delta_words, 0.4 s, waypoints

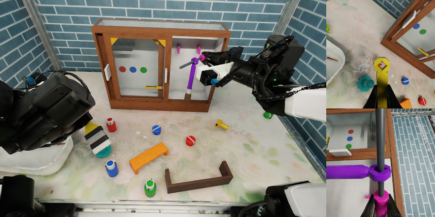R 133 221 471, -71 1 71, 2 -100 3, 18. L -210 320 316, -4 60 80, 82 -44 37, 15. Camera 522, 2 68 74, 100 -3 0

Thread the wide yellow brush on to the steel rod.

R right 0 tipaway 0 close 14 L right 63 up 41 away 17 tipaway 18 cw 13 tipleft 4 close 15
